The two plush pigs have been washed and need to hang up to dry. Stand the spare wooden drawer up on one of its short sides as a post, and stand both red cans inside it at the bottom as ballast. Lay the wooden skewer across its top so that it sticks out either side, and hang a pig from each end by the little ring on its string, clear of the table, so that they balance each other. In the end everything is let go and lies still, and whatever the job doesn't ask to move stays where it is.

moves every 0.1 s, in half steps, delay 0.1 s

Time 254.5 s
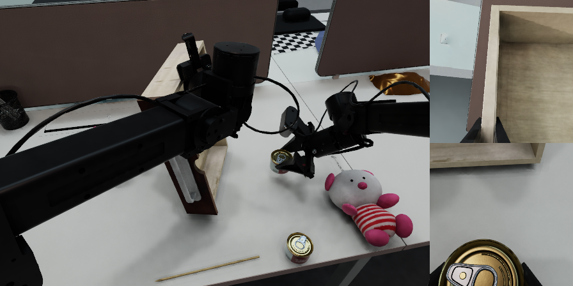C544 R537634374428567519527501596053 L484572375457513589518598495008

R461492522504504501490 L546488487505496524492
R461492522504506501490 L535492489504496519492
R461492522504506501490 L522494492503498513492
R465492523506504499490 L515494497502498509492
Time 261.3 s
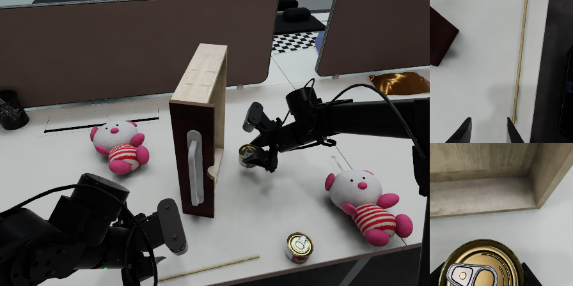C544 R519635379429567522529499596053 L474626309547581534530522407025

L476528479480510490500
L487520483485508493500
L491516484487508493500
L491516486487508493500
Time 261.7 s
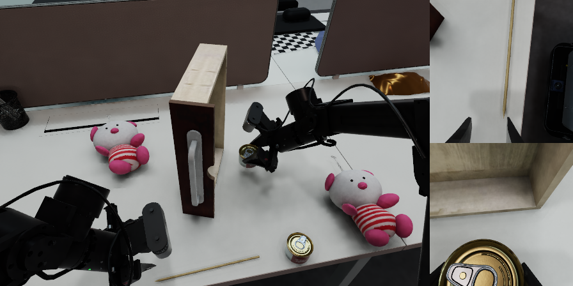C544 R519635379429567522529499596053 L470629307552581526528512405025

L489516483487506495500
L491514484487506495500
L497510487491506496500
L497510487491504494500
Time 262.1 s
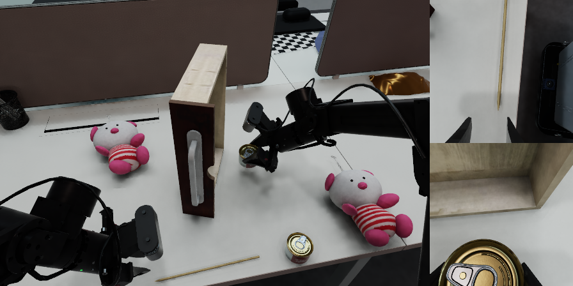C544 R519635379429567522529499596053 L468631306554581521526507404025

L495510487489504494500
L493512486487504495500
L499510487491506496500
L502504490495504497500
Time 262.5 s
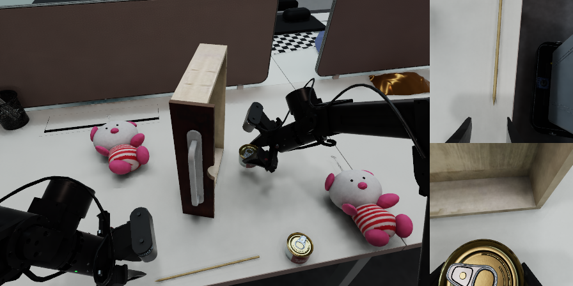C544 R519635379429567522529499596053 L466633305556581517526503403025

L504502493496502497500
L504502493495502497500
L504502493495502497500
L504502493495502497500
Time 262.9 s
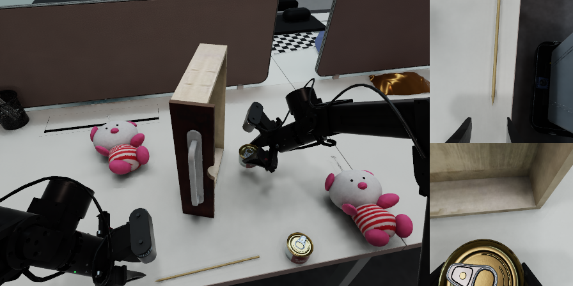C544 R519635379429567522529499596053 L466633304556581516525502403025

L503500496
hold
hold
hold
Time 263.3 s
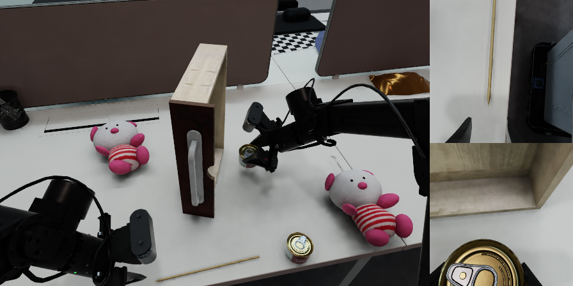C544 R519635379429567522529499596053 L466633303557581514524500403025

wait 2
R485506505 L513520507
R469514510 L526540512
R459522512 L533550517
R459528512 L532552523504498501500
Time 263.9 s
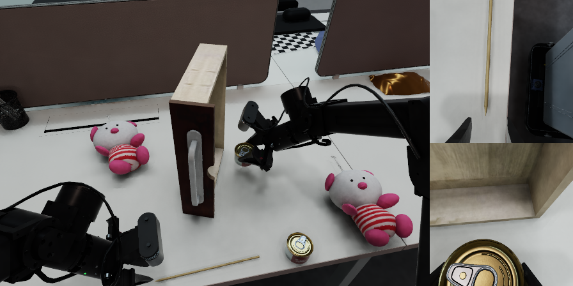C544 R515636380428566522528498596053 L470638304558580512522499403025

R460524514 L532550523
R458520514 L530548521
R457516511 L525538516
R459512510 L519530514
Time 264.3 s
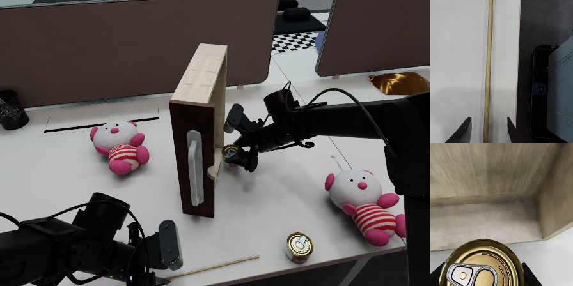C544 R507639383429566522528499596053 L476647307558580512522499402025

R474508505 L510518510
R481508504 L507514508
R480510506 L507516506
R483512505 L505514505
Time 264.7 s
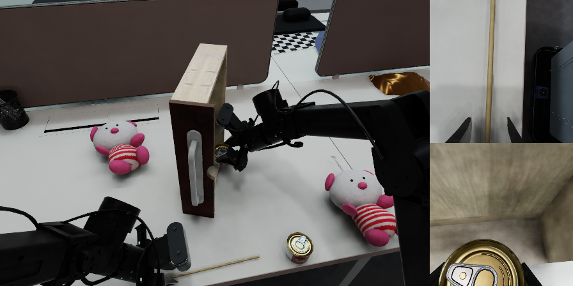C544 R501639384429566522528499596053 L479650308559580513522500402025

R485512503 L499508504
R487512503 L496506501
R489510504 L496506501
R487510501 L494504501501498504475
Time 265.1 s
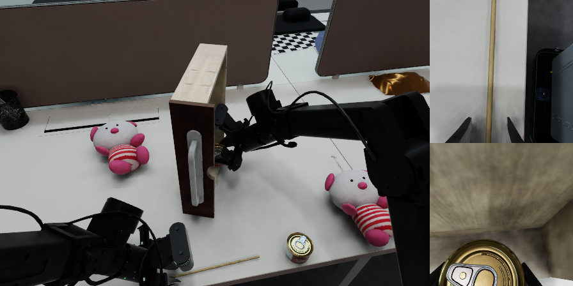C544 R499640384429567522528499596053 L480651308559579513522500402025

R489512504 L492502500501498504475
R491516502 L490502500501498504489
R493518503 L492504500
R495514503 L494504499
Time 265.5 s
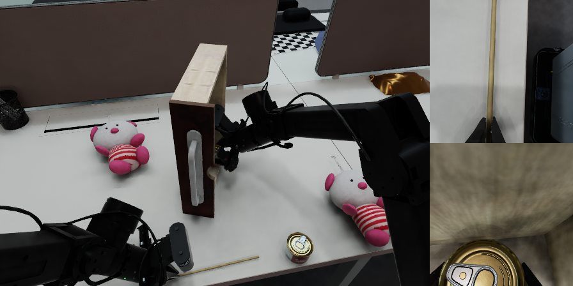C544 R496641384429567522528499596053 L479651308559580514522500403003

R498510502 L494502499
R500506502 L494504501
R500506502 L496504501
R500506500 L496502499
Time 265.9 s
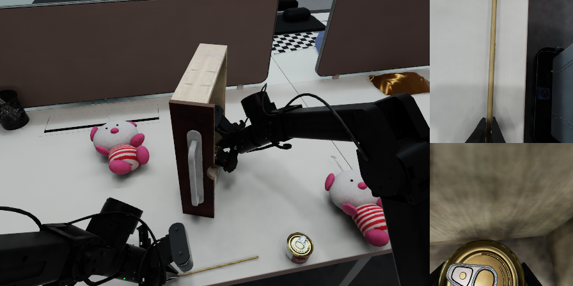C544 R496642385429567522528499596053 L479651308559580514523500403003

R500508500 L496502499
R500506500 L496502501
R500506500
hold
hold
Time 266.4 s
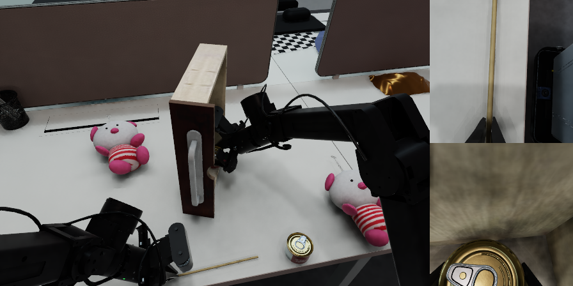C544 R496642385429567522529499596053 L479651308558580514523501403003

hold
hold
R500500500500500500514 L500474500
R500500500500500500514 L500444498
R500500500500500500511 L502422502503504496497
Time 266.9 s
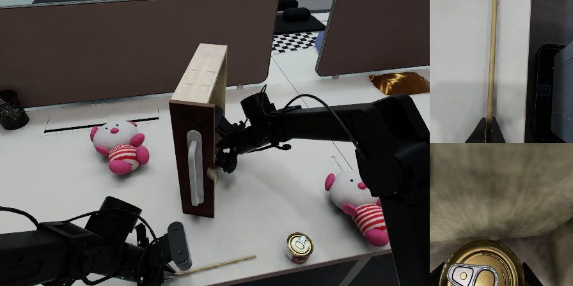C544 R496642385429567522529499596059 L478649308556582515524501403003

L505416503506506493497
L505420503506508493497
R515498495 L505420507510510492497
R530494492 L506418509512510492497
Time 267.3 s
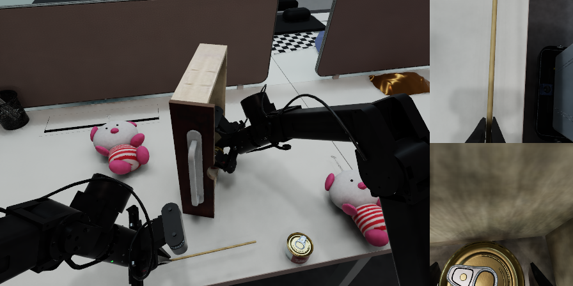C544 R496642385429567522529499596065 L476635310556581517523505403003

R539488490 L508414512512512490497
R524486493 L509442506508510491497
R529488490 L509444506510510490497
R536490483 L508430510513512488497
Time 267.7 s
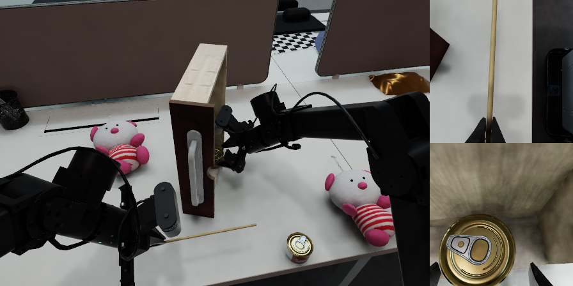C544 R501641384429567523531499595065 L475624313556580520520510403003

R548484485 L508410518517512487497
R547484479500500500505 L509410516517514487497
R541486470500502500505 L509414514517514487497
R532486464 L509414516517514487497
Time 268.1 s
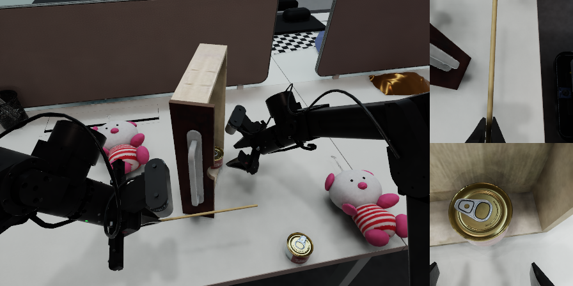C544 R509640382430567523531500595067 L474611316559577524516518403003

R521488480 L511442508511510488497
R519488477502502500500 L512442509511510488497
R521490466502506500500 L511430515515510489497
R527488461502508500500 L512412523519512488497
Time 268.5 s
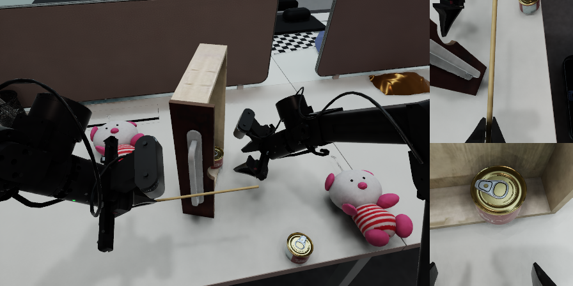C544 R514638376430567524532500595070 L474601319561574528514524404003

R526488465502510500500 L512414523519512488497
R526490463502512500500 L510416522519510488497
R524490462502512500500 L509416524519510488497
R522490462502512500500 L510418529521510488497
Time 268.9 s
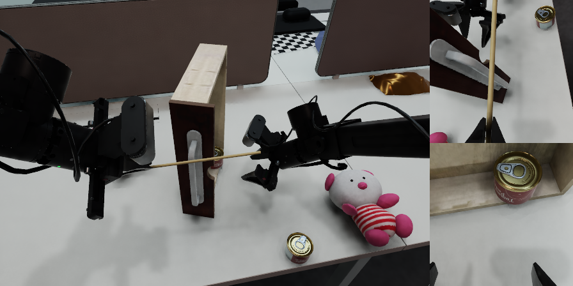C544 R519636367431567528538499593070 L473585325564568535512536408003

R523490460500512500500 L512420531520508490497
R523492460500510500500 L512420531520508490497
R525492458502512500500 L512426539520506492497
R528494455502514500500 L513430546522504494497
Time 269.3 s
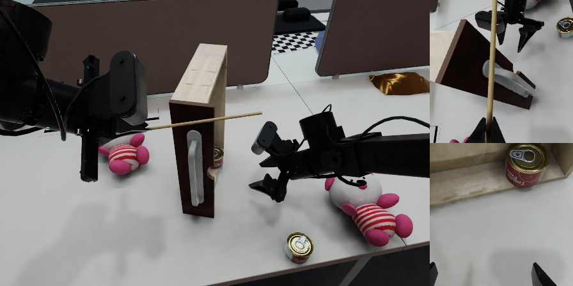C544 R523634360433567532543499590070 L473573331566563541512546412003

R524494464502512500500 L513442537519504496497
R529494461502512500500 L511450545519502498497
R535494450502514500500 L511452557520500500497
R525496466500510500500 L510466541515500499497
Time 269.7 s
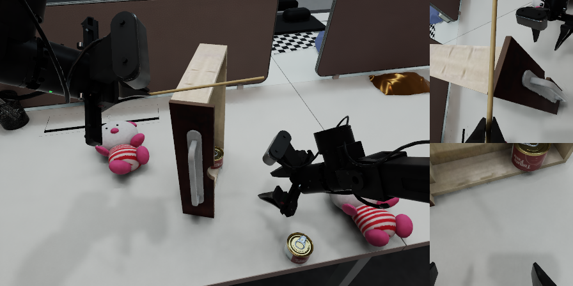C544 R528632350435565539550498587070 L473563342565558549512556418003

R527498467500512500500 L511472543514500501497
R536500452498514498500 L513470556518500504497
R543500442498516500500 L514478568517498508497
R543504440498516500500 L517484567517498508497
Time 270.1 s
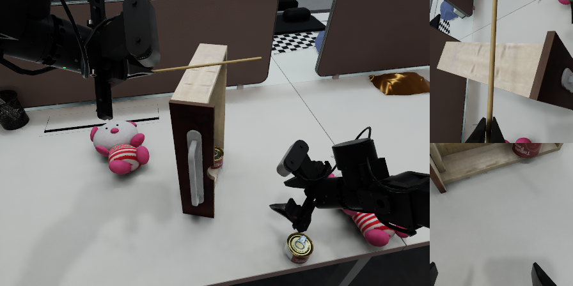C544 R534630342438564545556497583070 L473560353560557555512562423003

R541508439496516499500 L516494562514498509497
R541508439496516499500 L516498562514498509497
R540512437496514499500 L515510556513498507497
R540514437495514497500 L515518546513500505497
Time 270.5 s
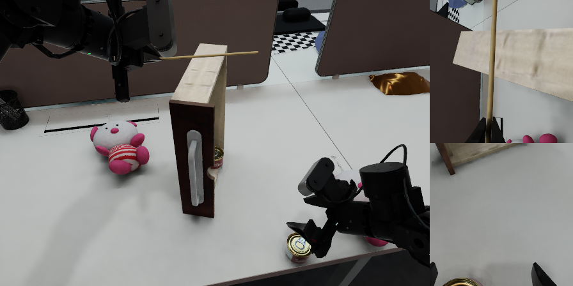C544 R540629332441563550563497578070 L474561364553559561510567426003

R527514459493510496500 L515504528512502500497
R524514464493508496500 L516498513511504496497
R524514464494508499500 L515496505509506494497
R524514462494508499500 L514494503509506494497
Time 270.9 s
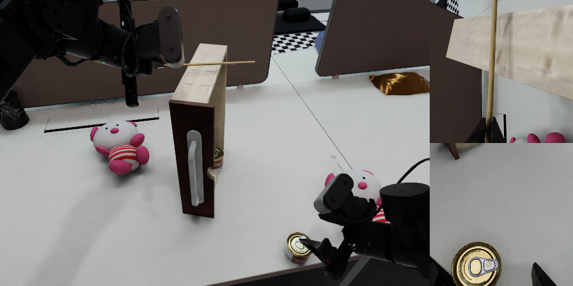C544 R546629322444563554568498574070 L475569370549561563508568427003

R517514477495506497500 L514482501509506494497
R516512481495504497500 L512480500509506494497
R516510481496504497500 L512484500509504494497
R514510481496504497500 L513484499509504494497
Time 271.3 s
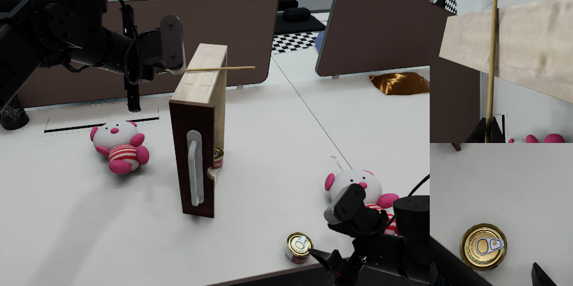C544 R548629317446564555570498571070 L475571371549560563508569428003

R512512482495504497500 L513486499508504493497
R509512488495502497500 L512486500505504495497
R511510488 L511488498505506495497
R511508488496504499500 L511490498505506495497
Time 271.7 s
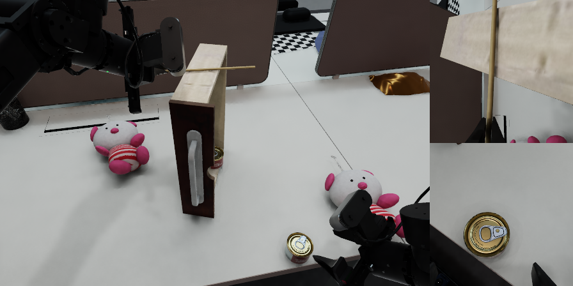C544 R550630314447565555571499570070 L475571371549559564508570429003

R509508486 L511492498505504495497
R506508489 L511492498505504497497
R506510493 L511492498503504496497
R503508496 L511490498503504496497
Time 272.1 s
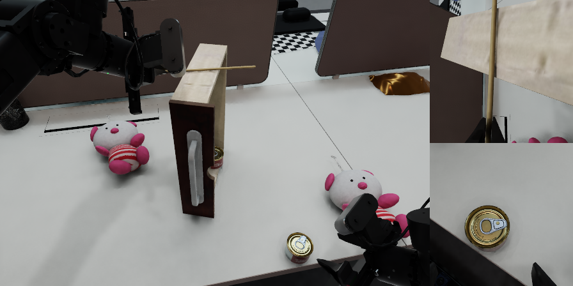C544 R551630313447565555572500569070 L475571371550558564509571430003

R501506496 L511490498503504496497
R500506498 L511492498503504496497
R502506498 L511492498503504496497
R502506498 L511490498503504496497
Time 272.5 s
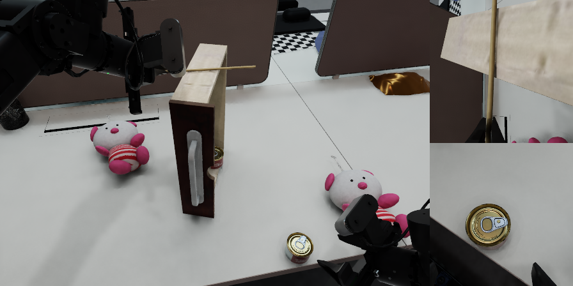C544 R551630312447565555572500570070 L475571371550558564509571430003

L509492498
L506492499
L504492501
L502494500
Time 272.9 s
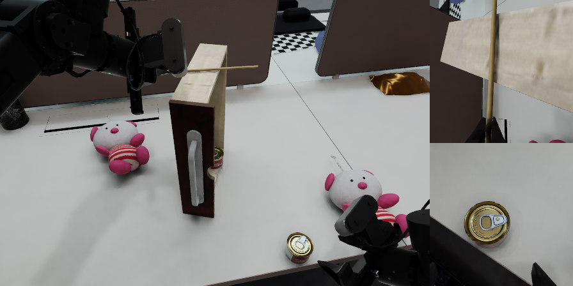C544 R552631312448566555572500569070 L476571371551557564508571430003

L500496500
L500496500
hold
hold
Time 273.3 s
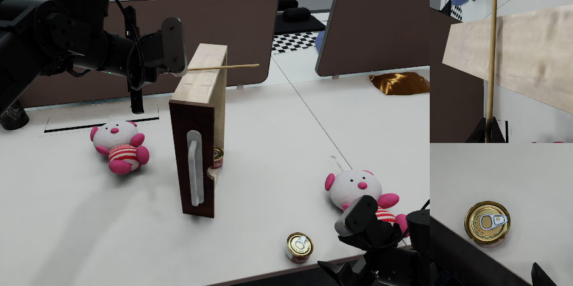C544 R552631312448566554572500569070 L476571371552557564508571430003

L500498500500500500519
L500498500500500500519
L500498500500500500513
L500502498
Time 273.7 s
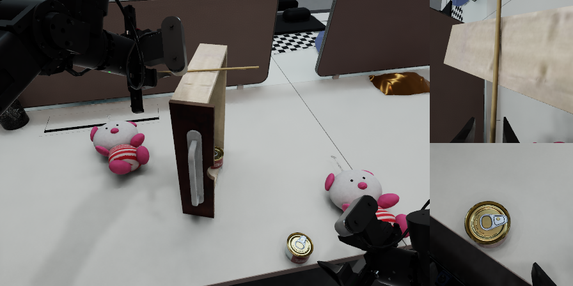C544 R552631312448566554572500569070 L476570371552557564508571430020

L498502498
L500502500
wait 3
L487486483
L474474468
L456466458499494496500
